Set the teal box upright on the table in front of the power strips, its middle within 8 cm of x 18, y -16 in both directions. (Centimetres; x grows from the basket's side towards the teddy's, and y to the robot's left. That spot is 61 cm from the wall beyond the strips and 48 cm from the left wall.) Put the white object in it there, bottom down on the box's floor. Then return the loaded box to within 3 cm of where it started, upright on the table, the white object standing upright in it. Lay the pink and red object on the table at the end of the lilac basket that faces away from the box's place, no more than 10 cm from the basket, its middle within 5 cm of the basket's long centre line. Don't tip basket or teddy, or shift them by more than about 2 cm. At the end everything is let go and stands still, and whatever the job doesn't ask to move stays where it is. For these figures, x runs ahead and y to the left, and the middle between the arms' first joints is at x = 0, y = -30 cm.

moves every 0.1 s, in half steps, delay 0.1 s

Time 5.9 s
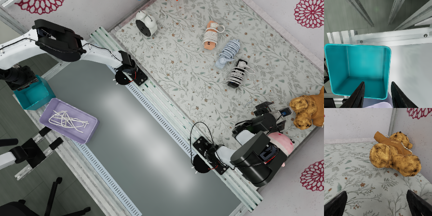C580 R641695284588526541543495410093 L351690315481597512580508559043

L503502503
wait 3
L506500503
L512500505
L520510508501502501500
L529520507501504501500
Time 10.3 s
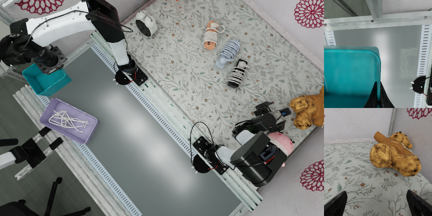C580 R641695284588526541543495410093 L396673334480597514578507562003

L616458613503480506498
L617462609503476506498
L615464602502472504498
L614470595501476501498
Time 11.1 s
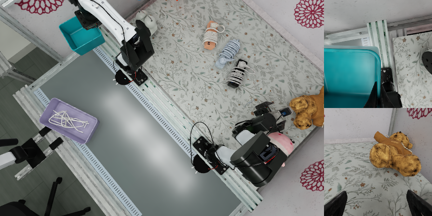C580 R641695284588526541543495410093 L437665374485597520588504548003

L590470555505538513498
L594472542508550512498
L599474533509558511498
L603476520510564509498
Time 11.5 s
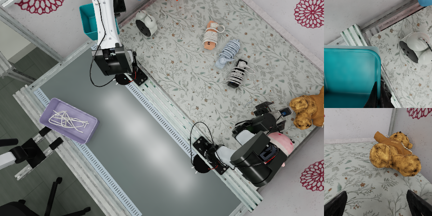C580 R641695284588526541543495410093 L457663383493597525599504514003

L604476510512568508498
L603478494513570506498
L603478485513572506498
L602478468516572503498
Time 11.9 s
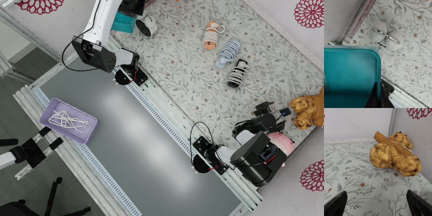C580 R641695284588526541543495410093 L477663381504597524594505467003

L600478458516572501498
L595482446517568499498
L592486437515564498498
L590502430514550496498
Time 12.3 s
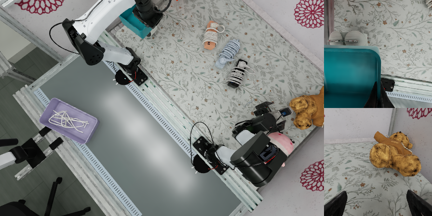C580 R641695284588526541543495410093 L495664369513597519569505428003

L588516426513536495498
L590538425513516495498
L591558423511502497498
L595570425511490497498
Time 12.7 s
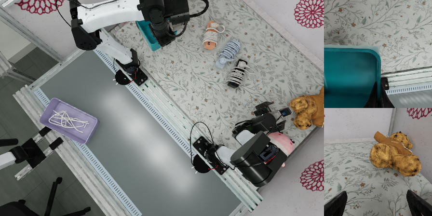C580 R641695284588526541543495410093 L507669354515598515549506413003

L604572424510484492498
L601576433509480490498
L597580437508482488498
L579586455508484485498
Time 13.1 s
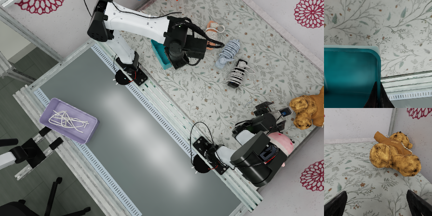C580 R641695284588526541543495410093 L522686336508599515548509413003

L566590468508486485498
L546588488508488485498
L538584500508490485498
L529566507509494484498
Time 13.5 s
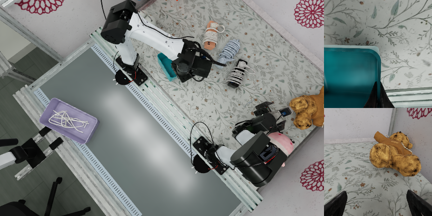C580 R641695284588526541543495410093 L527702331507599515551509414003

L526552510509494484498
L526530510509496484498
L525520512509496487498
L519518512508498488498
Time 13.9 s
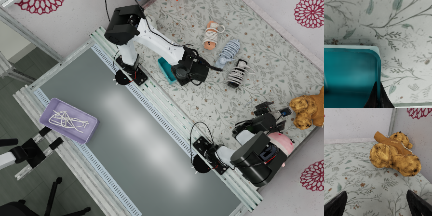C580 R641695284588526541543495410093 L528709330509598516552509415003

L516516512505498491498
L512516511507498493498
L510514509505498494498
L509514511507498495498
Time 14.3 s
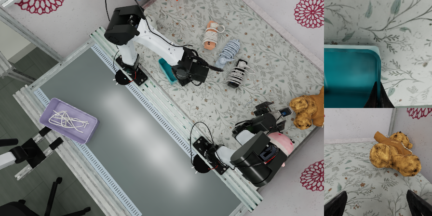C580 R641695284588526541543495410093 L529709330512598516552508415003

L508514510506498497498
L508514510506498497498
L508514510506498497498
L506508508506498497526
L503502506506498497526
L503480506506498497519
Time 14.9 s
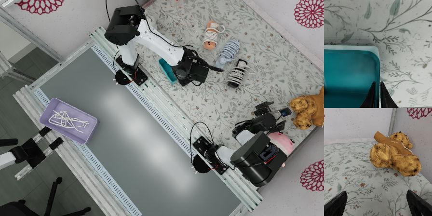C580 R641695284588526541543495410093 L529710330512598516552508415027

L503456506506498497500
L498430514506490497500
L497406521504486493500
L481392542502472491513
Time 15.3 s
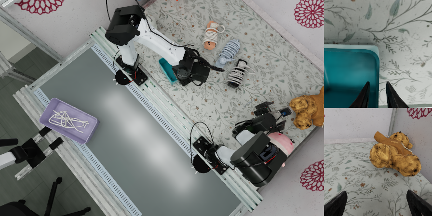C580 R641695284588526541543495410093 L530705330512598516553508416027

L465390563503460494513
L443400589503442497521
L429410603501432499515
L418418612501424499522
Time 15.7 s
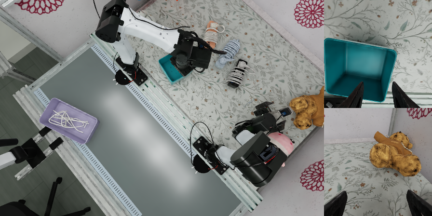C580 R641695284588526541543495410093 L525690341511598517572503431054

L415418612501422499515
L418422609500422497521
L417424606499424499514
L418436599500424500516
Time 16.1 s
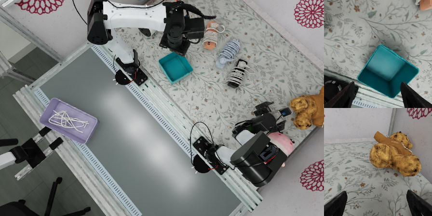C580 R641695284588526541543495410093 L514680359506598517595500467081

L420446592501426501509
L423464584503426503508
L426474581506426503500
L433484577507426501500
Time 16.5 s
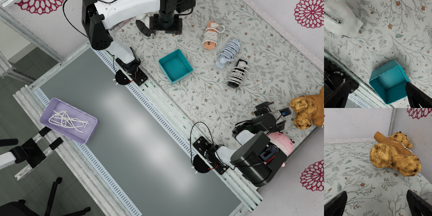C580 R641695284588526541543495410093 L503675373498599516600500508092

L437490578509426502500
L440496581509424505500
L443498583510424507500
L447496579513428506500
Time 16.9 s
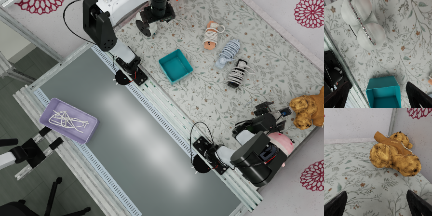C580 R641695284588526541543495410093 L495676384491599512589502546092

L451492575516434506500
L458488564516446506500
L465488557516454506500
L474486538514470505500
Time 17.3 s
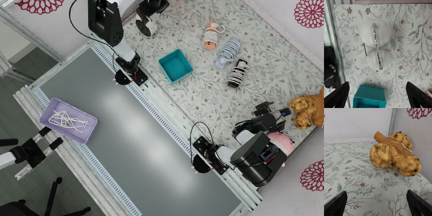C580 R641695284588526541543495410093 L490678393487599510571503570092

L481484526513482506500
L484482518513492506500
L485482516512494508500
L485484516512496508500
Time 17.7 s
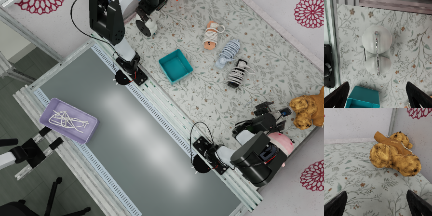C580 R641695284588526541543495410093 L489678395487599510567502574092

L485484513510496507500
L485484513510496507500
L485484513510496507500
L485484513510496507500
L485484513510496507500
L485484513510496507500
L486486512510496507500
L489488509506496505500
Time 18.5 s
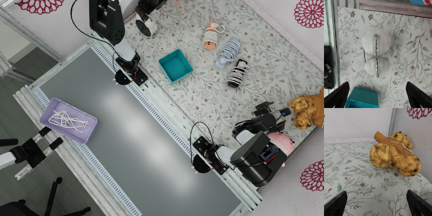C580 R641695284588526541543495410093 L488677396485598513567501575092

L492492503
L494494500
L494498497
L496498496
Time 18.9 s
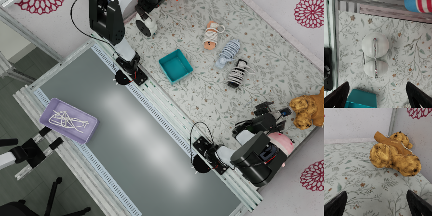C580 R641695284588526541543495410093 L488676397484598514566500575092

L496498496
L496498496
L496498496
L496498496
L496498496
L497500497
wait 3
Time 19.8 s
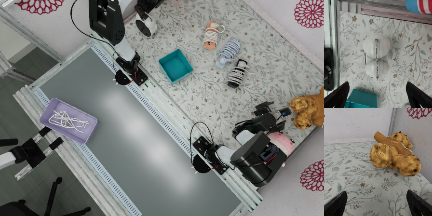C580 R641695284588526541543495410093 L487676397483598514566501576092

L496514502
L492530503500498500500
L488554508
L483574509500496500500
L487580515
L490580520507500495500
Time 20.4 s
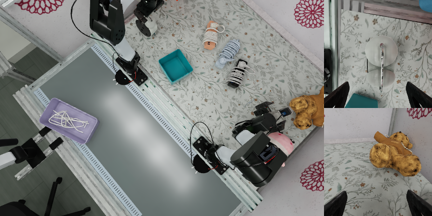C580 R641695284588526541543495410093 L484686396481598510563504578092

L495574523507502495500
L497570524508502497500
L501558523507504495500
L499552518506504497500
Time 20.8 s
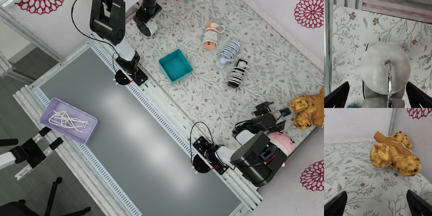C580 R641695284588526541543495410093 L482695398482598512562502579092

L501538514504504498460
L503524508503504497460
L502516504501504499460
L501516501500504500460
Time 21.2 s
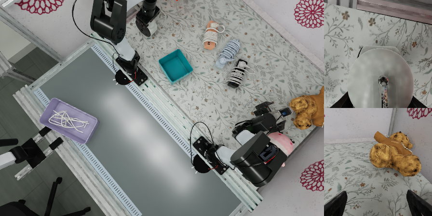C580 R641695284588526541543495410093 L482698399483598513562500579058

L501516501500504500460
L500516503500504500460
L501516501
L501516501
L501516501
L500516503
L501516501
L500516500
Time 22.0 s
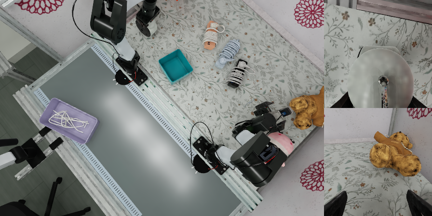C580 R641695284588526541543495410093 L482698399483598513562501578058

L499516499
L500516500
L500498494
L500480492
L508458483
L511434473500504500490
L526414456503524497490
L534404442503542497490
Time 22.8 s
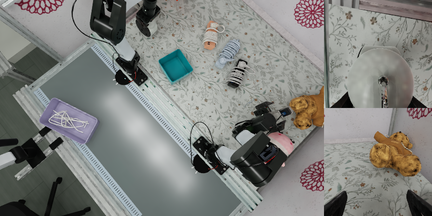C580 R641695284588526541543495410093 L484692397483598513565501576058

L544410419501574499490
L552420404499596501490
L561434394497622503490
L565442389494638503490
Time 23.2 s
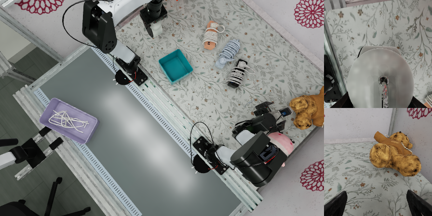C580 R641695284588526541543495410093 L493680384491597522592499540058

L572454387496648502490
L575460384497652500490
L577472386496646499490
L578476387497640497490
